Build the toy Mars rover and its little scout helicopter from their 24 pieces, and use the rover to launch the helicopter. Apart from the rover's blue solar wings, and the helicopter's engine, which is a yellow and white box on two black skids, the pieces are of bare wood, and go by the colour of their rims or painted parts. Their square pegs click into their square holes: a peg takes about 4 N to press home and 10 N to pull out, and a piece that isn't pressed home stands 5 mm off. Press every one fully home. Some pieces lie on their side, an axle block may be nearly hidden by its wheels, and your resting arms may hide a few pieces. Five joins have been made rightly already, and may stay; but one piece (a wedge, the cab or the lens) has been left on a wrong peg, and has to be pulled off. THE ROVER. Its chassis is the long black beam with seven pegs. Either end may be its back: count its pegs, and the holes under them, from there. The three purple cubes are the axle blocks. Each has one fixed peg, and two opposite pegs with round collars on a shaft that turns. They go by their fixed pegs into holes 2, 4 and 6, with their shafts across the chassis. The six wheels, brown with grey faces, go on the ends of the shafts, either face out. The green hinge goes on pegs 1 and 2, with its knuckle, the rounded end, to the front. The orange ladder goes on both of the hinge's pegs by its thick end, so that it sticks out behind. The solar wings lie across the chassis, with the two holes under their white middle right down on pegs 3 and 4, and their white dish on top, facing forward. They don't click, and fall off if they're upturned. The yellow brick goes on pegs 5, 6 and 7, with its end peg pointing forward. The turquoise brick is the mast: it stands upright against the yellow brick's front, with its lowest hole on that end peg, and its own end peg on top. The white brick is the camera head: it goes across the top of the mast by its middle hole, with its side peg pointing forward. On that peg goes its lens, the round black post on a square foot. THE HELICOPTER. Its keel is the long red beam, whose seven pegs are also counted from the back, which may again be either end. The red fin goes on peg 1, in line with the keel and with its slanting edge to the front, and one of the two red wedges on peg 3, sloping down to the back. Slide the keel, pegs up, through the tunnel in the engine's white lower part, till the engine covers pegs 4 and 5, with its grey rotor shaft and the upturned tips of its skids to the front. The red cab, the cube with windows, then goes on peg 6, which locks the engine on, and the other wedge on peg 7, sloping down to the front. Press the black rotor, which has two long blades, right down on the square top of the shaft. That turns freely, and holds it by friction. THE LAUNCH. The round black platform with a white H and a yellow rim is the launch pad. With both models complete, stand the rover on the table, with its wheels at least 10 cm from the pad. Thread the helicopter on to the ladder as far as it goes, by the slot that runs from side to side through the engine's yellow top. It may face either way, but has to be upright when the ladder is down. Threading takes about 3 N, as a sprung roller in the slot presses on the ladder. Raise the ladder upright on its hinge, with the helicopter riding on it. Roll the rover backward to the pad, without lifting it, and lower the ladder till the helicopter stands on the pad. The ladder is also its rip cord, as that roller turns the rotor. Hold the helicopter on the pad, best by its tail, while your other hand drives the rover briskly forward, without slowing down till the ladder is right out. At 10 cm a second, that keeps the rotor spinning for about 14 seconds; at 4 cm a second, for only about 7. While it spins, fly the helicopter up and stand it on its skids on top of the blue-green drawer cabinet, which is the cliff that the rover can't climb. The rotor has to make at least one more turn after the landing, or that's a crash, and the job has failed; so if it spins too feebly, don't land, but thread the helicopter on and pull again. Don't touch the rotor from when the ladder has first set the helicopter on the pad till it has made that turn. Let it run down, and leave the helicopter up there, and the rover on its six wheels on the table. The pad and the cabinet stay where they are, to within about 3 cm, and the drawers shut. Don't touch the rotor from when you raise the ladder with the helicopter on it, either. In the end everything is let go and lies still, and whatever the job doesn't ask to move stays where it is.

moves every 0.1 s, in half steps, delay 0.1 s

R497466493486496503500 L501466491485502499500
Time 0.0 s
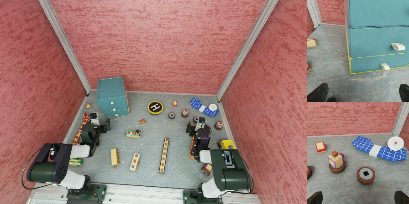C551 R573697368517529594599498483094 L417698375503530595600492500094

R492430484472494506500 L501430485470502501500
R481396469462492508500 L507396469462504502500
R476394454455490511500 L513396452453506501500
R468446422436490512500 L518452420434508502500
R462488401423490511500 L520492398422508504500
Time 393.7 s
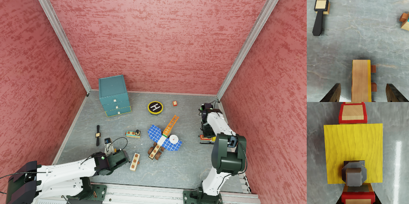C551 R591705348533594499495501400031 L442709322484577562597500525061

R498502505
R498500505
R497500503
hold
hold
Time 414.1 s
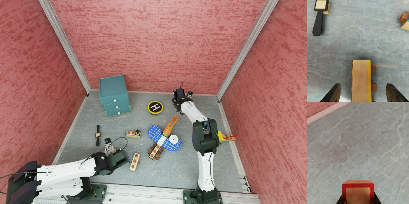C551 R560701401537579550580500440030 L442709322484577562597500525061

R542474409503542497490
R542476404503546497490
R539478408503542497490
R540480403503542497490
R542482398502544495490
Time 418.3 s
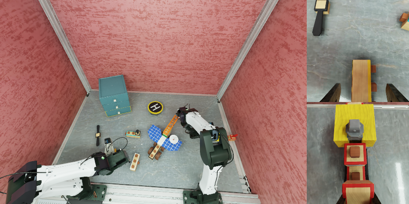C551 R579704348563577498496500400030 L442709322484577562597500525061

R518506508
R516506507
R512504508
R507504506
R503502507
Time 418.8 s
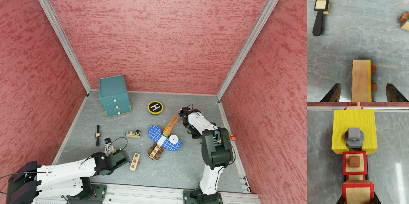C551 R581705349563577498496500400030 L442709322484577562597500525061

R502502506
R502502506
R502502506
R504502505
R503500503
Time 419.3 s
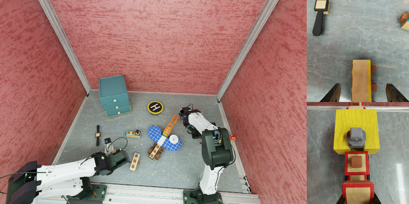C551 R582705349563578499497501400030 L442709322484577562597500525061

hold
hold
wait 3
R506502498
R510504498
R510502498
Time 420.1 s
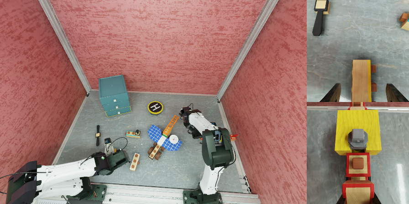C551 R583705349563578499497501400030 L442709322484577562597500525061

R507502502
R501502504
hold
hold
hold
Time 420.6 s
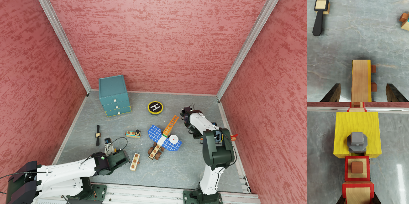C551 R583706349563578499497501400030 L442709322484577562597500525061

hold
R500504500
R500506500
R500506500
R500506500
R500504500
R500504500
R499504498
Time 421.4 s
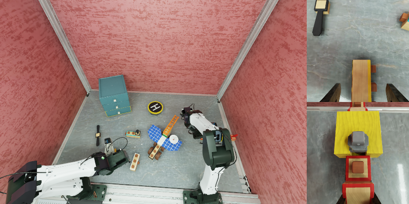C551 R583706349563578499497501400030 L442709322484577562597500525061

R499504498
R499504498
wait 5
R500504500
R500506500
R500506500
R500506500
R500504500
R500504500
R500504500
R500504500
hold
hold
hold
hold
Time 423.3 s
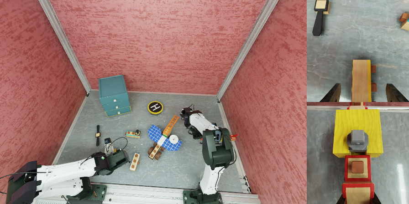C551 R583707349563578499497501400030 L442709322484577562597500525061

hold
R500502500
R500504500
R500506500
R500506500
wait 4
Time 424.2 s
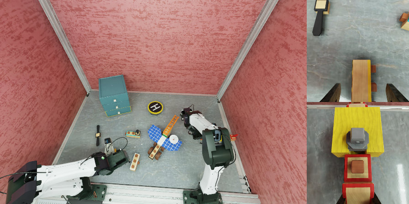C551 R583708349563578499497501400030 L442709322484577562597500525061

R494518496498500505490
R486534492495500510490
R486536492494500511490
R480538493493502516490
R476544488490502519490
R476544488492502518490
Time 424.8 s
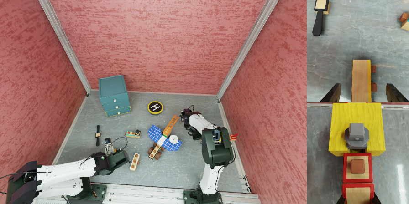C551 R584710349563577499498500400030 L442709322484577562597500525061

R476538488493502520490
R477536490492502518490
R484520493496500512490
R493502498500500504490
R491504499
R490506497498500507490
R490506497498500507490
R489506498498500507490
R489506498498500507490
R490506497498500507490
R490506497498500507490
R490506497498500507490
R490506497498500507490
R492504497500500506490
R493504498
R493504498
R495504498
R495504498
R495504498
R495504498
R495504498
R495502498
R496502500
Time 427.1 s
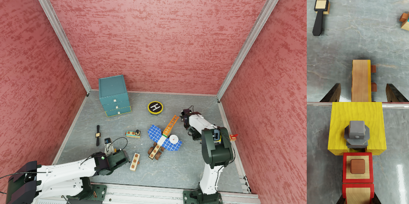C551 R583710349563578499498500400030 L442709322484577562597500525061

R497504499
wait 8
R500500500500500500515
R500500500500500500515
R500500500500500500514
R516482509503498486500
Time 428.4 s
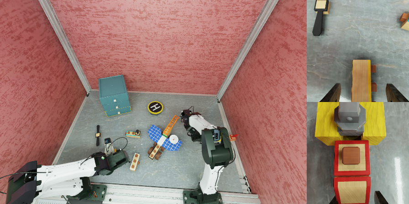C551 R580713347556583497497498400044 L442709322484577562597500525061

R527472515505498479500
R529470514506498476500
R529470514506498476500
R529472514506496476500
R527474513505498479500
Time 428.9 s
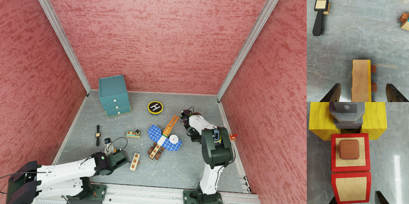C551 R580713348555583497497498400044 L442709322484577562597500525061

R523478508504498481500
R517484506503498486500
R513490501500500489500
R508494499
R504498499
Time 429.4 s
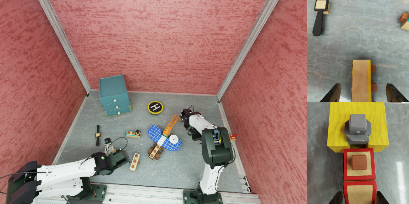C551 R583710349562579499498500400044 L442709322484577562597500525061

hold
hold
hold
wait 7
R489484500501500502534
R480466499501500502534
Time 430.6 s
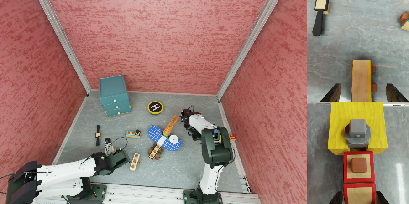C551 R583710349562578498498500400053 L442709322484577562597500525061

R474450499501500502517
R469442497
R477452492488488507500
R488462485476478509500
R495472482466468513500
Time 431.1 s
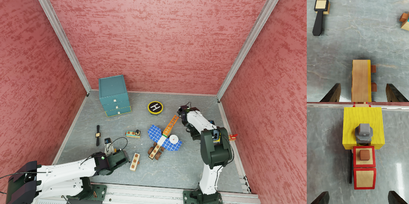C551 R579703351562578499500499400078 L442709322484577562597500525061

R495474487463462514500
R498474490463458516500
R501476491464456518500
R505478490464456518500
R503478490465454520500
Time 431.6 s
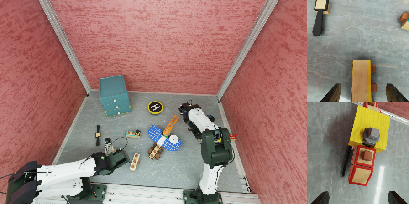C551 R579700350557582494522478405078 L442709322484577562597500525061

R504476494467452519500
R504476494467452521500
R504478494469450520500
R504478494470450522500
R507478495472450522500
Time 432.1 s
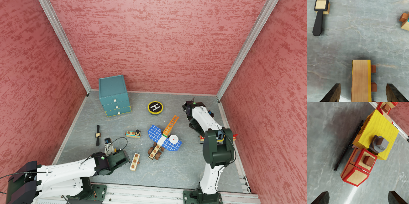C551 R580698349550586490551461423078 L442709322484577562597500525061

R507476497475448523500
R507478497476448522500
R507478497477448524500
R508476499479446523500
R509476501482446524500
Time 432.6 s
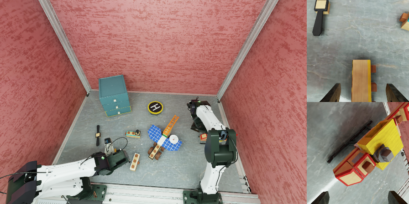C551 R583697349544589487574456449078 L442709322484577562597500525061

R509478501483446524500
R509476501483446524500
R509476501486444525500
R510476503486444525500
R509478501488442524500
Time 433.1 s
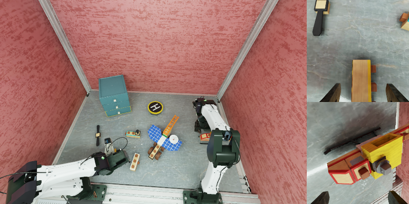C551 R586697348537592485589460477078 L442709322484577562597500525061

R508478503490442525500
R508480503490442525500
R508480505492442524500
R509478507494442524500
R507480506495442526500
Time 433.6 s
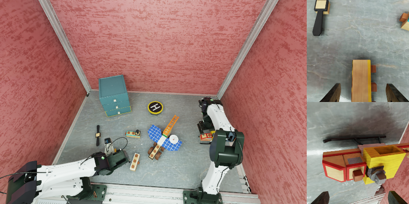C551 R590696348530594485595472513078 L442709322484577562597500525061

R507480508497440525500
R507482506497440525500
R507482506499440524500
R505482509501440523500
R505482509502438523500
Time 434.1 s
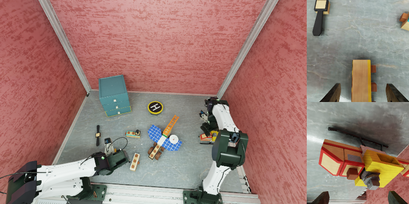C551 R593696347524596485589485542078 L442709322484577562597500525061

R506482510504438522500
R504482511504438522500
R503480514507438523500
R503480514509438522500
R503482514511438522500
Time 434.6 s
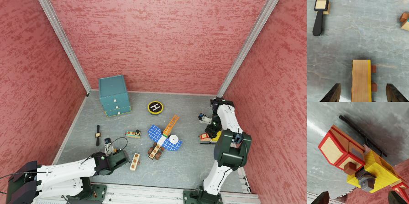C551 R597696347517598487572497570078 L442709322484577562597500525061

R501484513511438522500
R499482513510438520500
R496482512512436519500
R496482512514436518500
R496482512514438520500
